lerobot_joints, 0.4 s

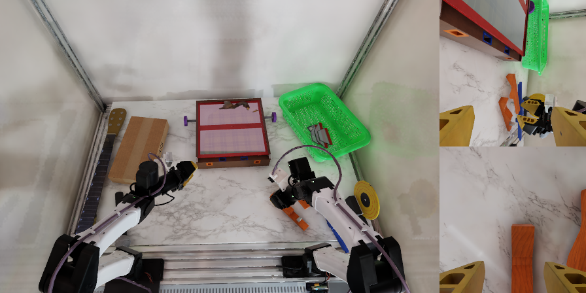R joints 14 70 41 -43 -12 -26, 234 -216 81, 26 27 -93, 66 -75 -3, 46. L joints -19 70 28 18 31 -67, 301 102 164, 56 -75 -35, 8 -37 92, 56. Camera -104 1 986, 52 0 -85, -2 -100 -1
{"right_j1.pos": 14.2, "right_j2.pos": 69.6, "right_j3.pos": 41.1, "right_j4.pos": -42.8, "right_j5.pos": -11.9, "right_j6.pos": -25.9, "right_grip.pos": 49, "left_j1.pos": -18.5, "left_j2.pos": 70.4, "left_j3.pos": 28.1, "left_j4.pos": 17.8, "left_j5.pos": 30.7, "left_j6.pos": -66.9, "left_grip.pos": 60}

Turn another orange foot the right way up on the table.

{"right_j1.pos": 14.0, "right_j2.pos": 68.3, "right_j3.pos": 41.4, "right_j4.pos": -41.8, "right_j5.pos": -11.4, "right_j6.pos": -26.1, "right_grip.pos": 50, "left_j1.pos": -21.6, "left_j2.pos": 73.4, "left_j3.pos": 21.9, "left_j4.pos": 42.7, "left_j5.pos": 33.6, "left_j6.pos": -80.2, "left_grip.pos": 60}
